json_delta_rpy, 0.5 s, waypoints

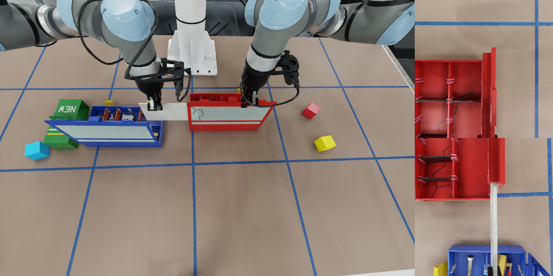R 443 -116 193, -3 0 -100, 100 -2 -3, 5. L 451 178 218, 0 0 -100, 100 -2 0, 14. Camera 803 7 704, -41 7 -91, 5 100 5

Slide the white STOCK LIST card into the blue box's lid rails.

{"right": {"position": {"x": -0.3, "y": -24.8, "z": 1.3}, "rotation": {"roll": 0.2, "pitch": -0.1, "yaw": 0.1}, "grip": 0.00}, "left": {"position": {"x": 0.1, "y": 0.0, "z": 0.2}, "rotation": {"roll": 0.1, "pitch": -0.1, "yaw": 0.1}, "grip": 0.01}}
